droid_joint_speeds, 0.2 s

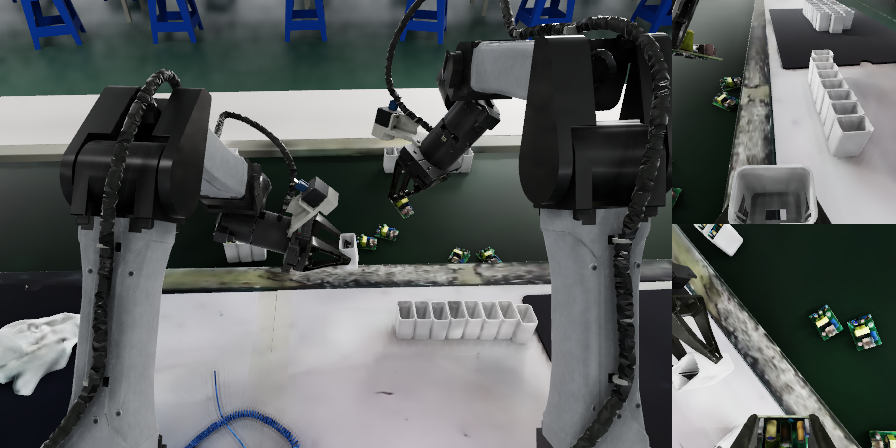R joints 2 127 108 -63 -29 -40, 461 -101 148, 12 50 -86, 71 -64 -27, 29. L joints -6 135 84 -35 72 86, 396 -8 85, -9 -95 -31, -100 9 0, 35. Camera -109 11 573, 76 -1 -65, -2 -100 -1

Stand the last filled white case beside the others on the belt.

[-0.07, -0.20, -0.37, 0.23, -0.68, -0.17, 0.75, 0.10, 0.37, 0.65, -0.87, 0.13, 0.62, 0.69]
